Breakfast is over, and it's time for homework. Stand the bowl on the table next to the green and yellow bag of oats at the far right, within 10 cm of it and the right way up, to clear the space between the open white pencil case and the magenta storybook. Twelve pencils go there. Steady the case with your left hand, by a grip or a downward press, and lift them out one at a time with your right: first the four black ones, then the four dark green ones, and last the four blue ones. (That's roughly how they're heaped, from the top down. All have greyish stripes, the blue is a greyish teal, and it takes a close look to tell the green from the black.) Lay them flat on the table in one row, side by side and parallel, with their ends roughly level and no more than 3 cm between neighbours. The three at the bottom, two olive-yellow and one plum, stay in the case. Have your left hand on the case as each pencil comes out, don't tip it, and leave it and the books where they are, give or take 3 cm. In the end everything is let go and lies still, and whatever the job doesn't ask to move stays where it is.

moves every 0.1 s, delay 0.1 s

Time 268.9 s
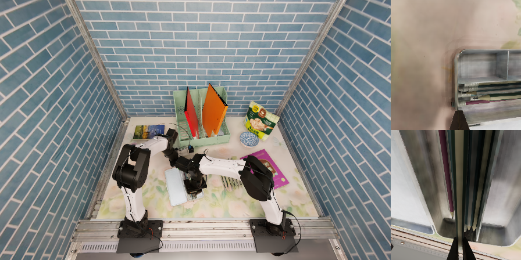C550 R500709319489596473595518525005 L481711361540592495530482406000

R537491508502501496496 L496510497498500503500
R541495508501501495496 L496510497498500503500
R549498509501502493496 L496510497498499503500
R552497512502503492496 L496510497498499503500
R551496511502503492496 L496510497498500503500
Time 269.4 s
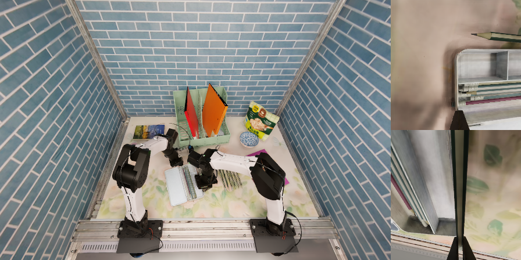C550 R514708324493597475597512521005 L481711361540592495530482406000

R551496509502502492496 L496510497498500503500
R549501508502502492496 L496510497498500503500
R543505506501501493496 L496510497498499503500
R536507503501501494496 L496510497498499503500
R527505502501500495496 L496510497498499503500
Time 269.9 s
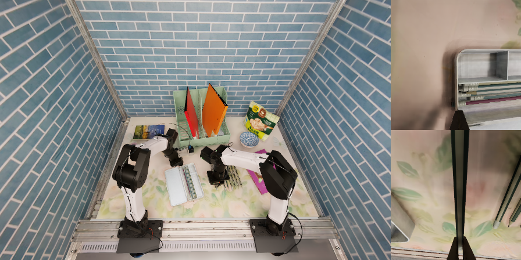C550 R530710329500597477599503516005 L481711361540592495530482406000

R519506501 L496510497498500503500
R512507501 L496510497498500503500
R510509499 L496510497498500503500
R509508499 L496510497498499503500
R508507499 L496510497498499503500
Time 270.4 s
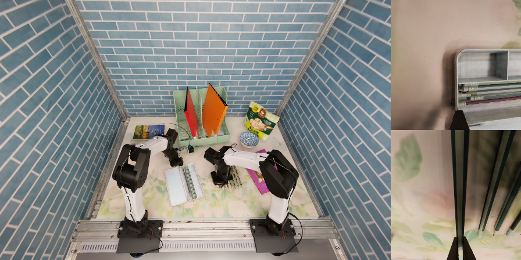C550 R534713330502598478599501517005 L481711361540592495530482406000

R507508499 L496510497498499503500
R506509497 L496510497498500503500
R507510496 L496510497498500503500
R507508496 L496510497498500503500
R507507496 L496510497498499503500
